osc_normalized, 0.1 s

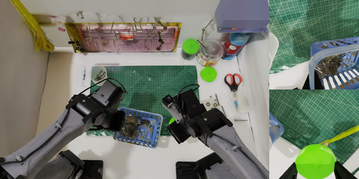R 153 -142 71, 17 13 -98, 62 -78 0, 64. L 152 76 84, 0 -29 -96, -21 -93 29, 3. Camera -7 -6 861, 35 3 -94, 2 -100 -3

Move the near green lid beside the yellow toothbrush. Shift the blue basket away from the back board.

[-0.054, 0.030, -0.008, 0.002, -0.007, 0.060, 0.50, -0.043, 0.018, -0.003, 0.001, -0.002, 0.012, 1.00]
